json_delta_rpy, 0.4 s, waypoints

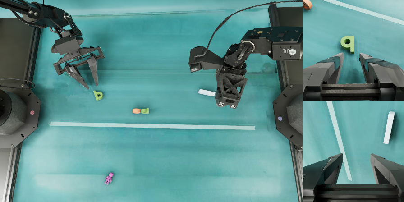R 41 -185 82, -34 8 -94, 91 -20 -35, 36. L 106 216 28, -79 -35 -50, -40 92 0, 21. Camera -137 11 692, 27 1 -96, 0 -100 -1

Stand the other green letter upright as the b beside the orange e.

{"right": {"position": {"x": 0.0, "y": 0.0, "z": 0.1}}, "left": {"position": {"x": -11.4, "y": -5.4, "z": -13.0}, "rotation": {"roll": -0.1, "pitch": -0.2, "yaw": -0.3}, "grip": 0.39}}
